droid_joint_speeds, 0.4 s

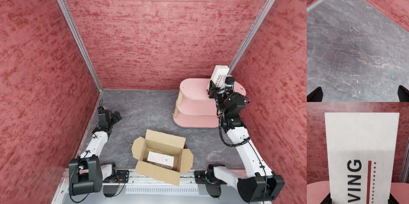R joints 4 65 63 9 4 -2, 396 -292 435, 99 0 13, 0 -100 2, 56. L joints 8 69 36 -5 2 -30, 351 347 129, 79 7 -61, 39 -83 40, 96. Camera -128 61 899, 63 0 -78, 1 -100 1

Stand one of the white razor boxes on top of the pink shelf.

[0.01, -0.03, -0.22, 0.21, 0.00, 0.01, 0.46, 0.00, 0.00, 0.00, 0.00, 0.00, 0.00, 0.00]
